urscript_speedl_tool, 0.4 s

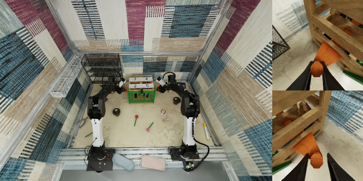R 211 804 688, -52 70 49, 69 2 72, 47. L -149 805 682, 52 70 49, 70 -2 -71, 22. Camera 897, -2 77 64, 100 2 0

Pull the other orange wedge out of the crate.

speedl(in_tool([-0.001, -0.006, -0.001, 0.00, 0.00, 0.00]), a=5) # right
rq_move(127) # right
speedl(in_tool([-0.004, -0.016, -0.008, 0.00, 0.00, 0.00]), a=5) # left
rq_move(198) # left
